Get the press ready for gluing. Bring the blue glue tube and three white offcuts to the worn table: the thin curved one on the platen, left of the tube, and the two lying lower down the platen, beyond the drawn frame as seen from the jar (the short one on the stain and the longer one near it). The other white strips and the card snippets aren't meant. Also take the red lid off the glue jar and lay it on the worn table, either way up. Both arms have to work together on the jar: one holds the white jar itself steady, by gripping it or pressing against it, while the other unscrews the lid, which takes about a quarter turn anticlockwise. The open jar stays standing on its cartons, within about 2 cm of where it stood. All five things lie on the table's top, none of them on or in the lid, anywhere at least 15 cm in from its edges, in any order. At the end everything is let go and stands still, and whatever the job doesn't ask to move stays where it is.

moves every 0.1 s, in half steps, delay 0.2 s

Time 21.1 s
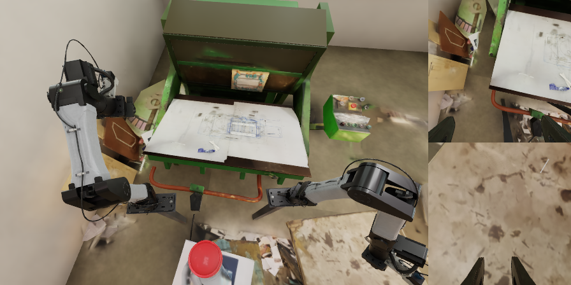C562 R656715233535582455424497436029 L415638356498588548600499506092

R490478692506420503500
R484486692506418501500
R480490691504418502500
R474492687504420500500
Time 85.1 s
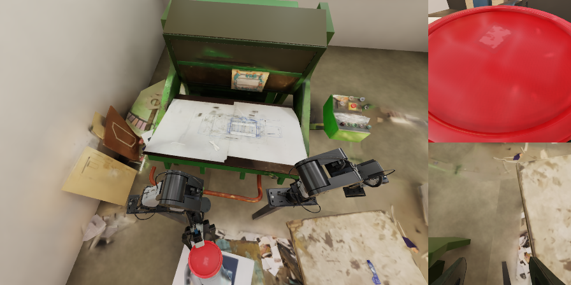C562 R653709306560580503504501400065 L488717241530532410405501468092

R398502652500404498500 L504496498
R386502651502408500500 L502496498
R366506637502412502500 L500498500
R355508622500416504500
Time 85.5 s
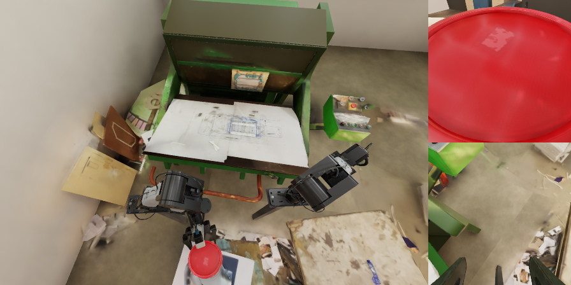C562 R643707331554578532552499414065 L489717240530532410405501468092

R341508601500418504500
R331506586500418502500
R323506563500420502500
R319506545500420502500
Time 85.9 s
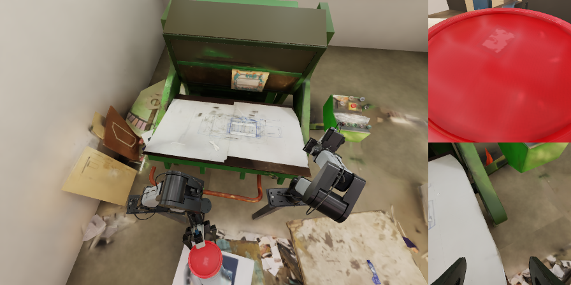C562 R620707352534578553585499447065 L489717240530532410405501468092

R317502521498420502500
R315500503498420502500
R316490483500420504500
R316478471502420504500
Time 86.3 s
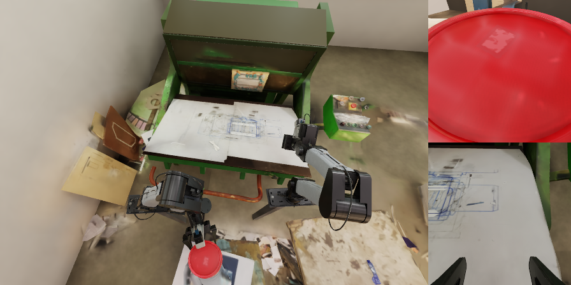C562 R591707361508578562599499489065 L489717240530532410405501468092

R323464453504422504500
R328454442505422506500
R338444427507422507500
R345442412507424507500
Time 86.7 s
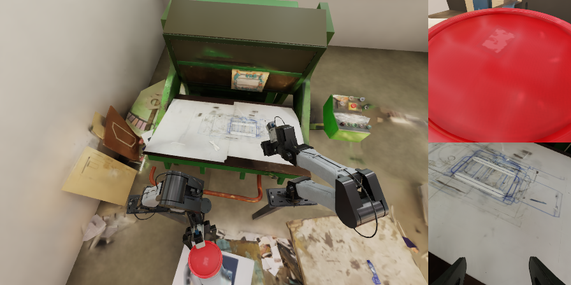C562 R561706355481580556594499534065 L489717240530532410405501468092

R359442391506424499500
R370442378509428493500
R393444368516434482500
R411446364526442475500
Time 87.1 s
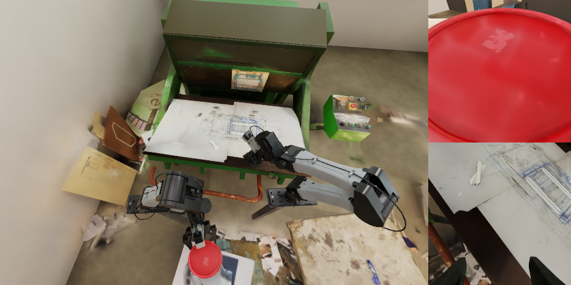C562 R536700339460581542570498571065 L489717240530532410405501468092

R434456360537448468500
R449464360545454468500
R465470365555460471500
R469470368560464478500
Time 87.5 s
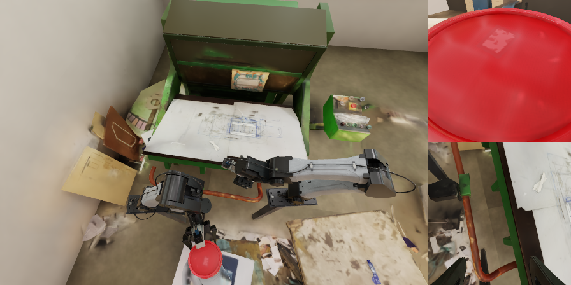C562 R521694312459585533531478593065 L489716240530532410405501468092

R473472364565466488500
R472474358568464494500
R472478352565464504500
R469482346561464510500
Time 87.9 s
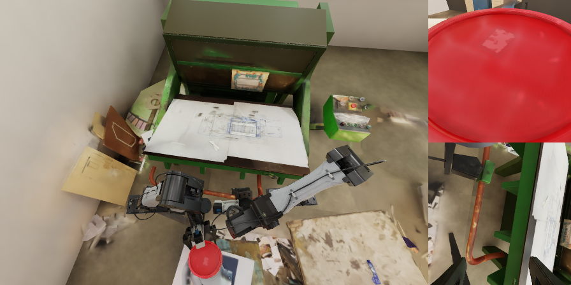C562 R517692286466580549493445583065 L489716240530532410405501468092

R471488340554466517500
R468496334546466520500
R472502336530468521500
R475504338520468520500
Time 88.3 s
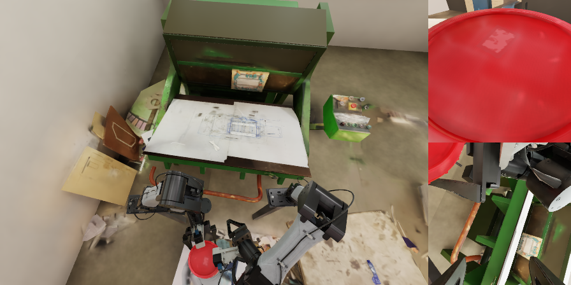C562 R513692258455560566472420554065 L489716240530532410405501468092

R479502359510472517500
R484504377505474512500
R490500413503480508500
R494500434504484504500
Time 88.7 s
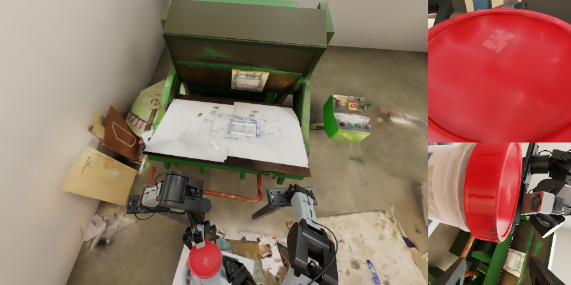C562 R509696231440549563470413539065 L489716240530531410405501468092

R501496464506488499500
R504496482506492499500
R505494493506494499500
R506494495506494499500
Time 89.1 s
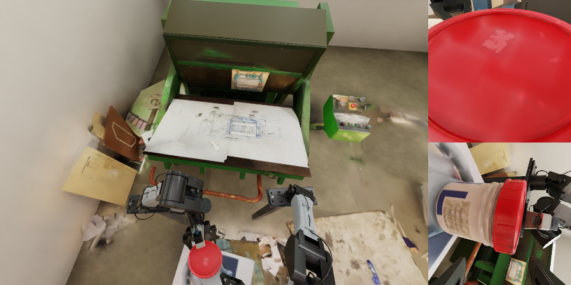C562 R507697222435548559470412538065 L489716240530531410405501468092

R508496495506494499500
R508496495506494499500
R506496497504496500500
R504498500
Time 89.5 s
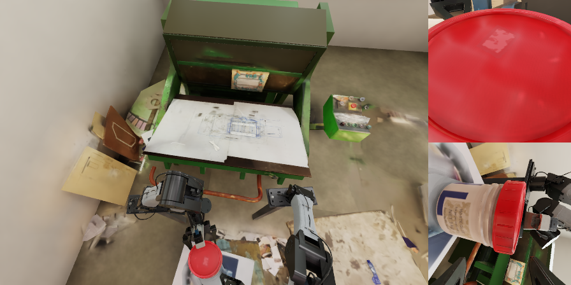C562 R507696221434547558470412537065 L489716240530531410405501468092

hold
hold
hold
R498502504 L502500500500500500495
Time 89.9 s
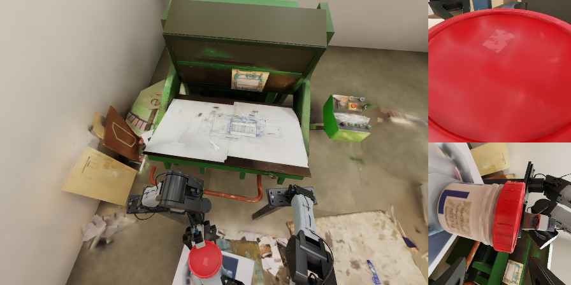C562 R508696221433547558469412536065 L489716240530531410405501468092

R495504509 L500500500500500500495
R487506515500500502500 L500500500500500500493
R482508524500502504500 L500500500500500500494
R477504528501502506500 L500500500500502500495
R469500533499502506500
